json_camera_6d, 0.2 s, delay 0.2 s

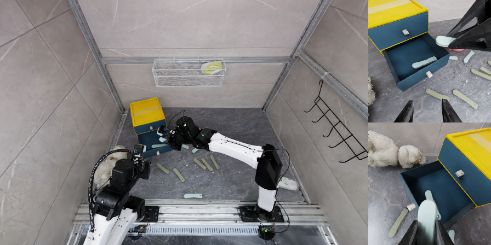R -93 92 772, -76 15 63, 23 -85 47, 23. L -177 174 703, 22 -31 93, 97 19 -17, 34. Camera 875, -1 -65 -76
{"right": {"position": [-0.093, 0.092, 0.772], "rotation": [-0.604, -0.505, -0.616, 0.227, -0.850, 0.475], "gripper": 0.023}, "left": {"position": [-0.177, 0.174, 0.703], "rotation": [0.127, -0.932, -0.341, 0.967, 0.192, -0.166], "gripper": 0.034}}

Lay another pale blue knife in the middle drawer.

{"right": {"position": [-0.024, 0.184, 0.838], "rotation": [-0.546, -0.692, -0.472, 0.427, -0.715, 0.554], "gripper": 0.010}, "left": {"position": [-0.177, 0.173, 0.703], "rotation": [0.127, -0.931, -0.341, 0.967, 0.193, -0.166], "gripper": 0.033}}
